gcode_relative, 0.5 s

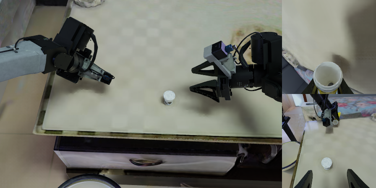R 345 -132 113, 16 93 -33, 99 -17 0, 59. L 452 197 39, 60 -1 -80, -73 41 -55, 31. Camera -120 0 718, 57 1 -82, 2 -100 0

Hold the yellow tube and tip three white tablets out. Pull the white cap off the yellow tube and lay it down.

T1 G91 G1 X0.7 Y-0.5 Z1.3 A0.1 B-0.2 C0.1 S59.8
T2 G91 G1 X1.1 Y-0.6 Z0.5 A0.0 B0.1 C-0.4 S0.0
